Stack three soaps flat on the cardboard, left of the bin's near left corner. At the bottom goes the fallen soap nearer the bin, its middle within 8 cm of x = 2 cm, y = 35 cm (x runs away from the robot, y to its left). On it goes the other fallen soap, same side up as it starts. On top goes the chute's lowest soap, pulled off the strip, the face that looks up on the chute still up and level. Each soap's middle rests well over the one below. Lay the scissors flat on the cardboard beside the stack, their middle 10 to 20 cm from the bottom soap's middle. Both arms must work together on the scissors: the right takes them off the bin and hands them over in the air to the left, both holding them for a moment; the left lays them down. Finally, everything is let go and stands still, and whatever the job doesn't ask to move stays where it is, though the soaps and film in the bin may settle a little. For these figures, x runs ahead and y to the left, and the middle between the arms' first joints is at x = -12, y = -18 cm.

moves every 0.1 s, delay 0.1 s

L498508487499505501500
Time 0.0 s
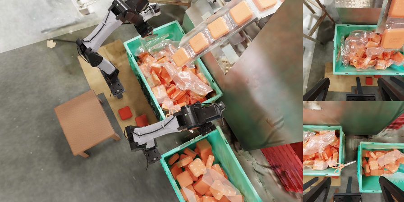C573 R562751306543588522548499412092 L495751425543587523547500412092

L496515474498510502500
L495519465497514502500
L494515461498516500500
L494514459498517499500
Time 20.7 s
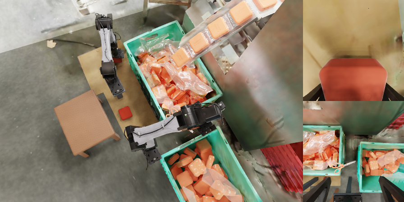C573 R562751306543588522548499412092 L429906460500600508599500510087

L499501517505500501490
L499502515504500501490
L500501514504500501490
L499499514504500501490
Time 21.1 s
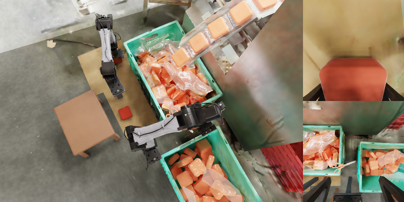C573 R562751306543588522548499412092 L429907460500600508599500510087

L499498515505500501490
L499497516505500501490
L499497516505500501490
L499497515505500501490
L499497514504500501490
L499498514504500501490
L500498514504500501490
L499498514504500501490
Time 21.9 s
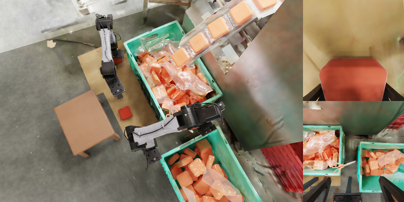C573 R562751306543588522548499412092 L429907460499600508599500510087

L499498513504500501490
L499498513505500501490
L499498513505500501490
L499498513505500501490
L499498513505500501490
L499498513504500501490
L499498513504500501490
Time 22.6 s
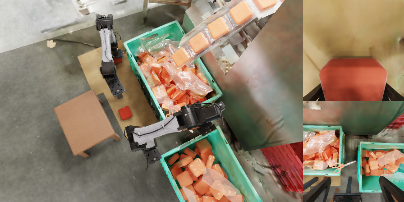C573 R562751306543588522548499412092 L429907462499600509599500511087

L499498504
L499500490
L500501484495500500490
L500501485496500500490
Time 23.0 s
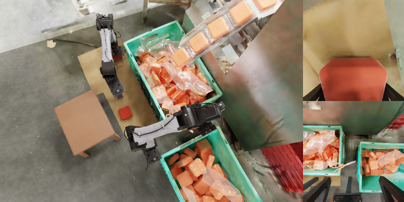C573 R562751306543588522548499412092 L429907467499599515599500510087

L500501487496500500490
L499500492
L499499497
L500499498
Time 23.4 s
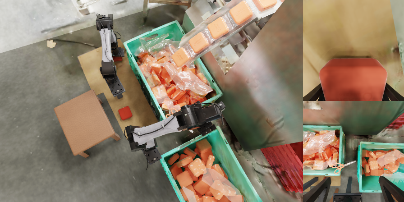C573 R562751306543588522548499412092 L429907465499599513599500510087

L500499498499500500514
L500499499499500500506
L500499499499500500506
hold
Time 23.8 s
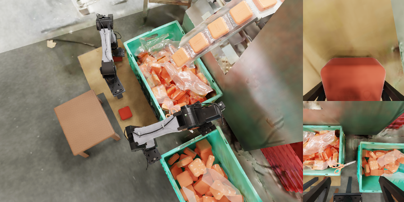C573 R562751306543588522548499412092 L429907464499599513599500510091

hold
hold
L500474501
L500450502
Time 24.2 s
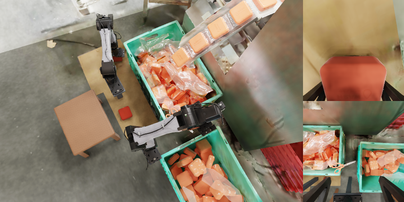C573 R562751306543588522548499412092 L429907463499599511599500510091

L498428508501501500500
L497421512501502500500
L497424513500504500500
L498428501496505500500
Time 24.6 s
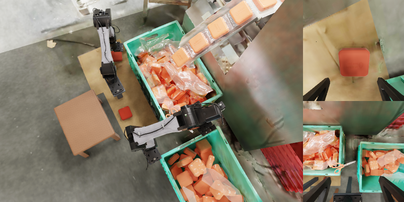C573 R562751306543588522548499412092 L428885466498599514599500510091

L498432492493506500500
L498432488491506500500
L497431488491506500500
L496429489491506500500
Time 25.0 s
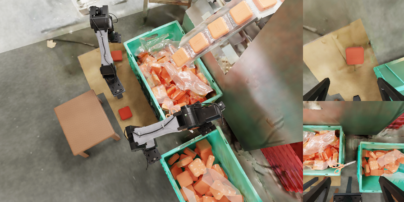C573 R562751306543588522548499412092 L428861469498599513600501505091

L497427492492507500500
L498424494493508500500
L504425485493512500500
L510428477492514501500
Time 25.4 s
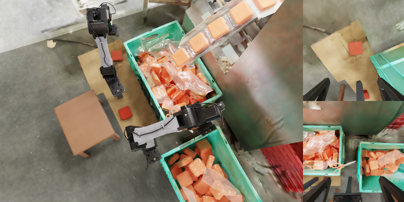C573 R562751306543588522548499412092 L428838469498600509600502499091

L521435464492519501500
L529440459492522501500
L532454457494523501500
L529466459494521500500
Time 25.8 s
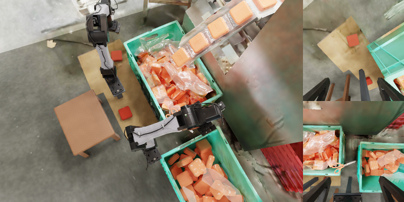C573 R562751306543588522548499412092 L434817461499600506598502482091

L526477460495519500500
L518488466494514501500
L519491466495514501500
L521491467497515501500
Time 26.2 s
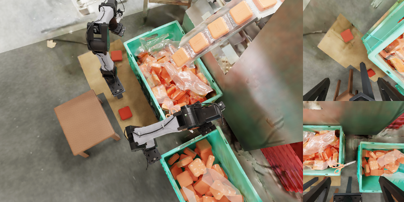C573 R562751306543588522548499412092 L443809451499600504594502465091

L526489463497517501500
L520490471498513500500
L518491471498513500500
L519494467497514500500
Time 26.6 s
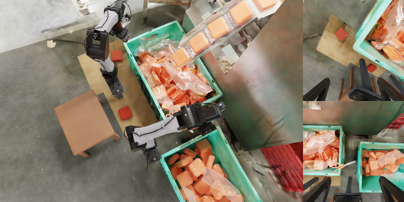C573 R562751306543588522548499412092 L451805442500600503587502450091

L521493464497516501500
L523492463497518501500
L521493462497517500500
L515496468497513501500
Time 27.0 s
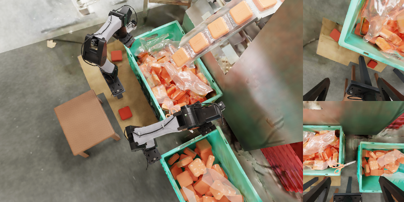C573 R562751306543588522548499412092 L458802432500600503576501436091

L514497466496514500500
L517497465496515500500
L517498465496514500500
L517498462495515499500
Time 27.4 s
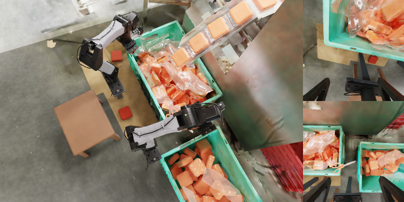C573 R562751306543588522548499412092 L465801422500600501563501422091

L517499460495516499500
L514499464495514499500
L514500462494515499500
L514501460493515499500
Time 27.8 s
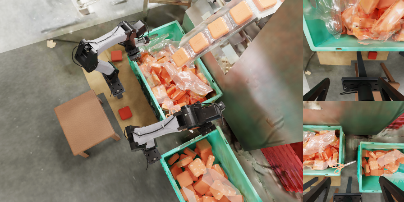C573 R562751306543588522548499412092 L471800411501600500546500411091

L511502466494513499500
L511503463493514499500
L510504461493515500500
L508504467494513500500
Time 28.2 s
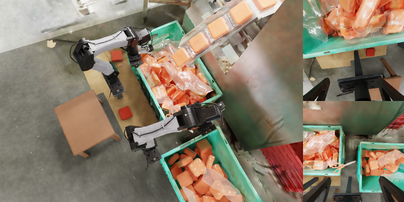C573 R562751306543588522548499412092 L475800401501600497528496404091

L507505466494513500500
L506506466494513500500
L506508460494518500500
L507509459494518500500
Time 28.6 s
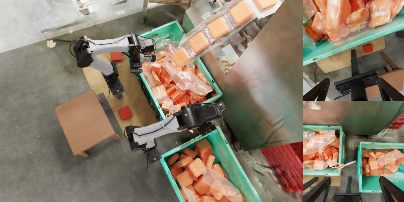C573 R562751306543588522548499412092 L477802390498600493509493401091

L507512459494518499500
L508514458494519499500
L507517457494520499500
L507519457494520499500
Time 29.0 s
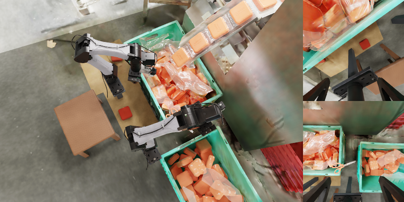C573 R562751306543588522548499412092 L477805377494599491484490402091

L505521456494520500500
L504522456494520500500
L505516468495512499500
L504518468495512499500
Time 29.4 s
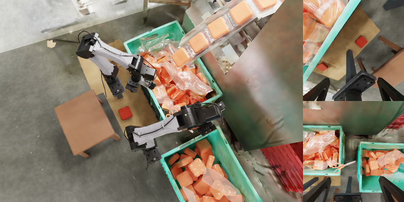C573 R562751306543588522548499412092 L475811365489599491460487409091

L502521466495514500500
L501521468496514501500
L499526468496514501500
L499529468495514501500
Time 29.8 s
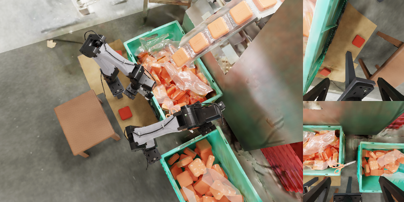C573 R562751306543588522548499412092 L474816357486599492446486417091

L498530469496514501500
L498535471496513502500
L498538473496513501500
L496543474496514502500
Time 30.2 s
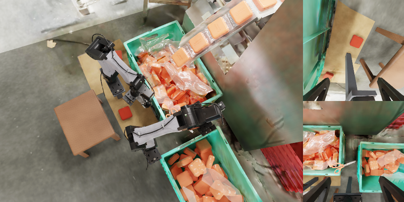C573 R562751306543588522548499412092 L472825351482598495435484426091

L498532479496511501500
L500533482495509500500
L500537485496508500500
L495546488498509502500
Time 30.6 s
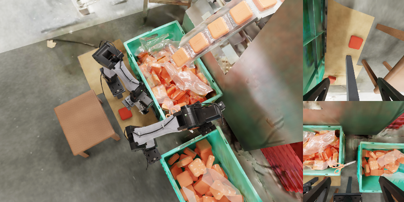C573 R562751306543588522548499412092 L470836347480598498428483433091

L495538490498507502500
L497537491497506500500
L498539491496506500500
L494547494498507501500
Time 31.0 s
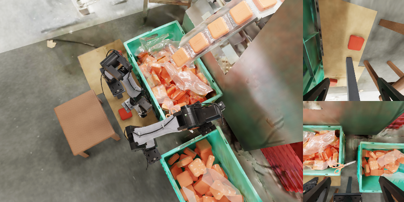C573 R562751306543588522548499412092 L468848346477597501424483437091

L495539495498506501500
L496538494498506500500
L496540493497507500500
L492547496499508501500
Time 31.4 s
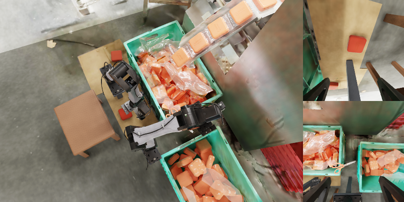C573 R562751306543588522548499412092 L465860347474597505422482440091

L490548497498509501500
L491546494497509500500
L493544491495510500500
L497533490495508499500
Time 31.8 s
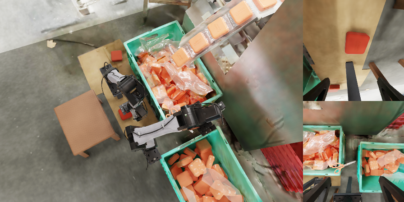C573 R562751306543588522548499412092 L459873349471595510418481446091

L495528491495507500500
L493524493495507501500
L489524496496507502500
L487521498497507503500
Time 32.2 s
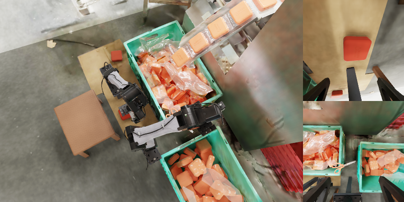C573 R562751306543588522548499412092 L457881348472595511415480452091

L489518497497506503500
L491516496496505502500
L491514497496504503500
L490513498497504503500
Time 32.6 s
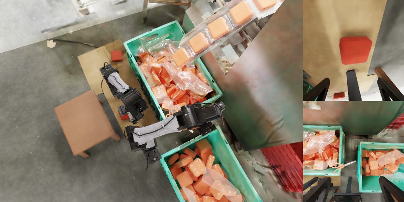C573 R562751306543588522548499412092 L455885349472595511412480456091

L489513498497504504500
L489513499498504504500
L490511499498503503500
L492509499498502503500
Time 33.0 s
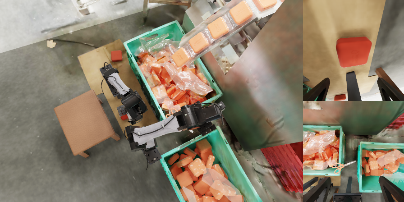C573 R562751306543588522548499412092 L454888349472595512411479459091

L493507498498501503500
L494506499498501503500
L493506500498501503500
L493505501499501504500
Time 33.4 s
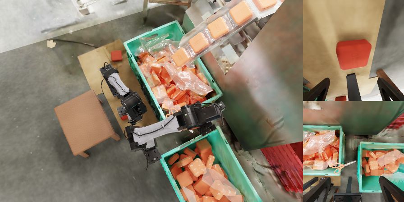C573 R562751306543588522548499412092 L454889347473596511411479460091

L494504501499501503500
L496502499
L498501499
hold
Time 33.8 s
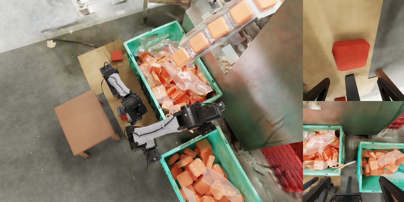C573 R562751306543588522548499412092 L452890348470595510411476461091

hold
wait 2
L500510503
L499520506
L499528506
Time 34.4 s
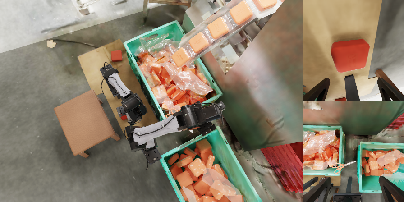C573 R562751306543588522548499412092 L452892348470595510411476461091

L501528503
L504519498
L503511495
L500506495499500497500
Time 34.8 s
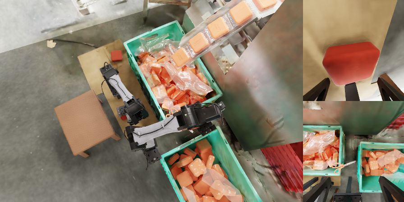C573 R562751306543588522548499412092 L451900350469594511411475462091

L496506495501500495500
L493507496503499493500
L496509497505498490500
L499510498505496488500
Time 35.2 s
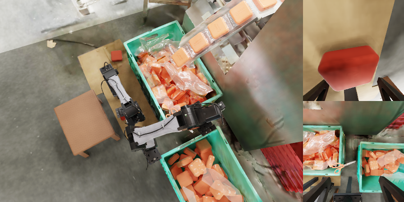C573 R562751306543588522548499412092 L449902348473595512409478465091

L501510499505495488500
L504510499504495488500
L506510498504495488500
L507510497504495488500
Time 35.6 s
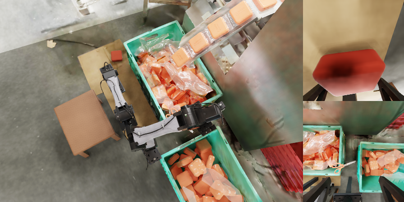C573 R562751306543588522548499412092 L447905348482597517407488465092

L508508497503495488500
L508505498502496491500
L507502499501496493500
L507501500501496495500
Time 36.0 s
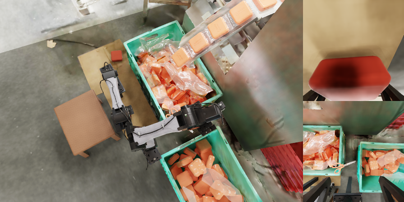C573 R562751306543588522548499412092 L447907347488597519407495463092

L507501500501497495500
L506500500501498496500
L506500501501499496500
L505500501501499497500
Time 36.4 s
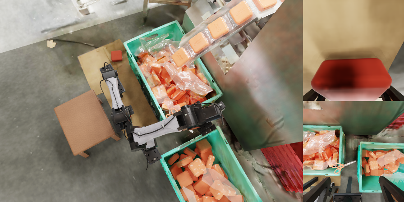C573 R562751306543588522548499412092 L448907347489598518408497461092

L503500501
hold
hold
hold
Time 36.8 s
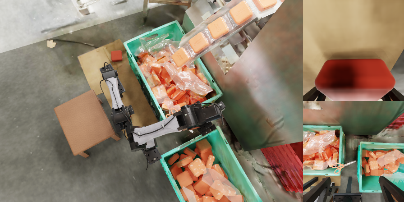C573 R562751306543588522548499412092 L448907347490598519408499460092

L501500500500500499460
L501500500500500499460
L501500500500500500460
L501500500500500500460
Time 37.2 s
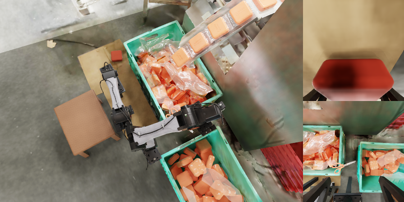C573 R562751306543588522548499412092 L448907347491598519408499460087

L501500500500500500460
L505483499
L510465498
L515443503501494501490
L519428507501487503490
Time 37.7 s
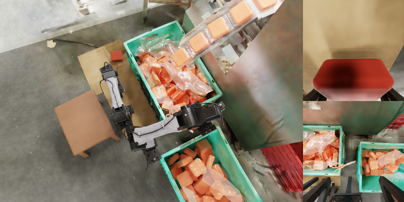C573 R562751306543588522548499412092 L450903347492598519409500459087

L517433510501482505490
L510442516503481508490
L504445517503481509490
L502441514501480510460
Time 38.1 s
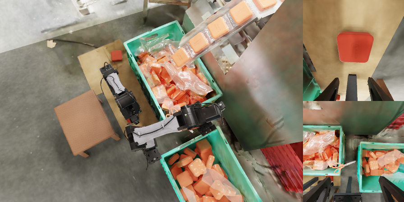C573 R562751306543588522548499412092 L460883347491599513419500442051

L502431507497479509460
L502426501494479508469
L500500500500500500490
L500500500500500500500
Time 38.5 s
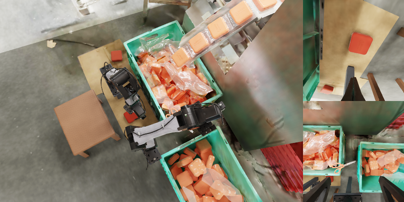C573 R562751306543588522548499412092 L467864346491599505431498427000

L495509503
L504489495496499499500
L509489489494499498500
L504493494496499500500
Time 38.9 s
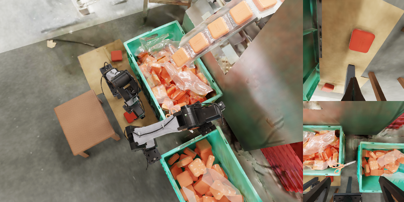C573 R562751306543588522548499412092 L465867348490599509430499428000

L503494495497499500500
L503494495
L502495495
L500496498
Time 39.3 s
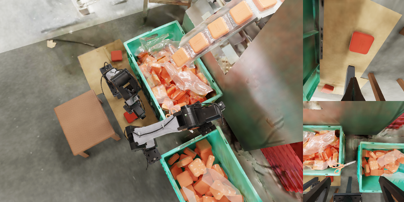C573 R562751306543588522548499412092 L466867347491599507431499428000

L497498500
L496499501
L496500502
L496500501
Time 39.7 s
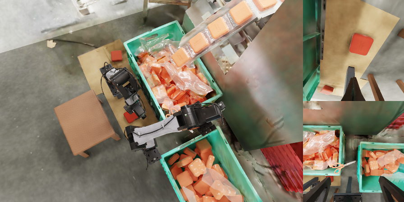C573 R562751306543588522548499412092 L467866347492599506431499427000

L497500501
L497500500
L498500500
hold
